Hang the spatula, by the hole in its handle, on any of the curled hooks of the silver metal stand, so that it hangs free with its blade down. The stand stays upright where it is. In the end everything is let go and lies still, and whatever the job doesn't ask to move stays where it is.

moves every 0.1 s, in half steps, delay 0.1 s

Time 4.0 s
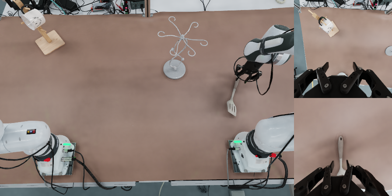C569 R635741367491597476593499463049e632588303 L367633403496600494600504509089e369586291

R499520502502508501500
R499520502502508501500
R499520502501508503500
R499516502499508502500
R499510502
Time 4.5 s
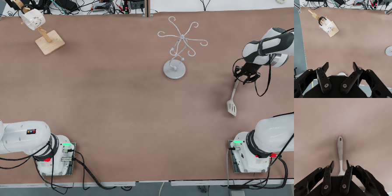C569 R635744367490596476592499461049e632590306 L367633403496600494600504509089e369586291

R500506504
R499502506
R499500506
R499500506
R501500507
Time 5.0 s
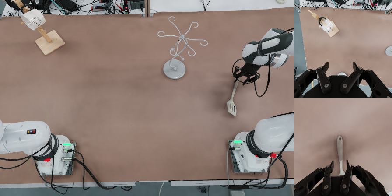C569 R635745367490596475592499460049e632590307 L367633403496600494600504509089e369586291

R500500504
hold
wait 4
R498508499
R498512499
R498514499
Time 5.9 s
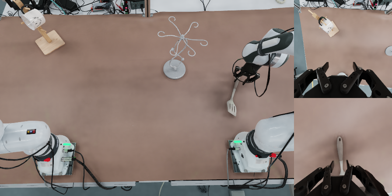C569 R635745367489596476591500458049e632590307 L367633403496600494600504509089e369586291

R496516498
R496518498
R496516498
R496516498
R494518499
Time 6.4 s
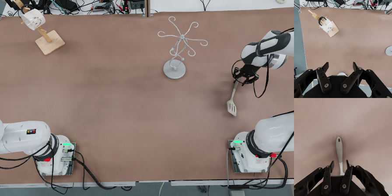C569 R635749367489596476591499458049e632591310 L367633403496600494600504509089e369586291

R494516499
R494516499
R496516500
R496514500
R496516500
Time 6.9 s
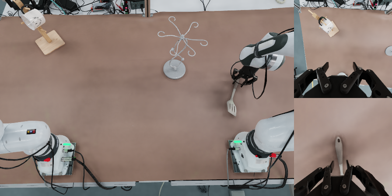C569 R635752367489596476590499457049e632593313 L367633403496600494600504509089e369586291

R496518500
R496516500
R496516500
R497518501
R497512501
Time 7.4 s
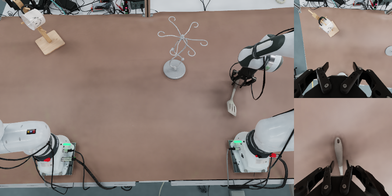C569 R635755366490596475590499457049e632594315 L367633403496600494600504509089e369586291

R497510501502494501500
R497508501502494501500
R496506500504494502500
R496502500501494503500
R496500500501494503500
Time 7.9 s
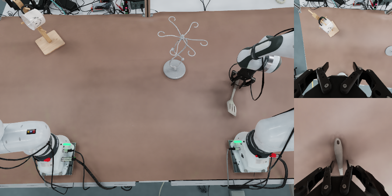C569 R635757367490597476590499456049e632595317 L367633403496600494600504509089e369586291

R496500498501494503500
R496498498501494503500
hold
hold
hold
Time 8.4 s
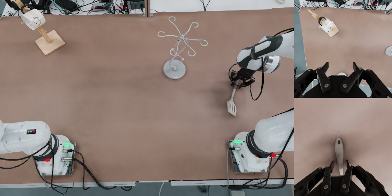C569 R635757367489596476591500458049e632595317 L367633403496600494600504509089e369586291

hold
hold
R501498498500500500460
R501498498500500500460
R501498498500500500460
